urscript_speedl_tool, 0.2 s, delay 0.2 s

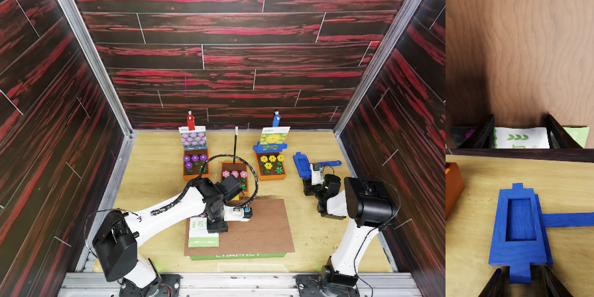R 400 901 546, -6 50 86, 100 -4 9, 46. L -10 784 294, 14 99 2, 3 2 -100, 58. Camera 914, 0 78 63, 100 0 0

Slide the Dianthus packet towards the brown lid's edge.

speedl(in_tool([0.000, 0.000, 0.000, 0.00, 0.00, 0.00]), a=5) # right
rq_move(132) # right
speedl(in_tool([-0.044, 0.000, -0.005, 0.00, 0.00, 0.00]), a=5) # left
rq_move(99) # left
